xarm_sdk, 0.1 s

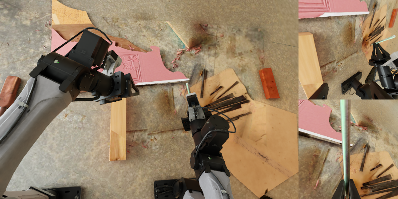R 304 -283 112, 84 -11 -53, 15 -90 41, 8. L 319 -31 202, 0 -64 -77, 3 -77 64, 67. Camera 152 -24 712, 28 -14 -95, -4 -99 14
right.set_servo_cartesian([303.6, -282.6, 112.1, 142.6, -47.9, 38.7])
right.set_gripper_position(75)
left.set_servo_cartesian([319.2, -30.8, 202.1, 140.6, 0.9, 1.3])
left.set_gripper_position(623)

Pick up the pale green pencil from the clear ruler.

right.set_servo_cartesian([323.7, -220.3, 145.9, 121.5, -42.4, 73.8])
right.set_gripper_position(0)
left.set_servo_cartesian([332.6, -45.3, 229.0, 130.8, 0.4, 0.2])
left.set_gripper_position(606)
